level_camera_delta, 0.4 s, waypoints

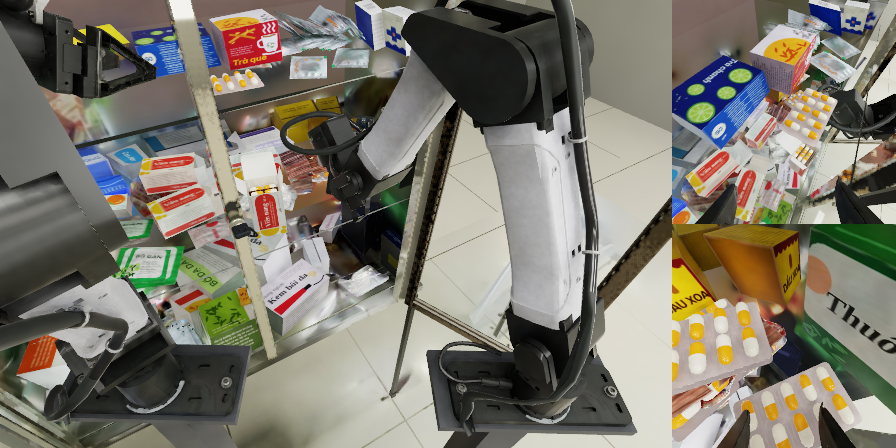R 46 461 606, 16 56 81, 98 3 -21, 44. L -237 163 425, 53 47 71, 81 -3 -58, 65. Camera 482, 0 70 72, 100 0 0

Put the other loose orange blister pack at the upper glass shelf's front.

R502506484494460497498 L499491501504499498501
